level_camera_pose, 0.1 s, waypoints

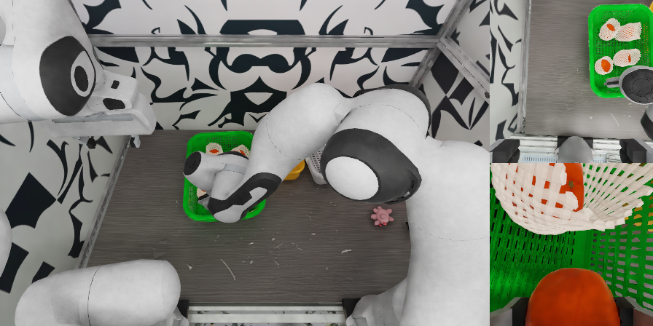R -7 795 461, 45 88 12, 86 -47 20, 60. L -274 413 378, 0 100 0, 100 0 5, 78. Camera 858, 0 79 62, 100 -1 0
R498699365545588512586453520060 L431603344500600500600500505078

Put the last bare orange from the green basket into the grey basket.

R500680364529596506593471522045
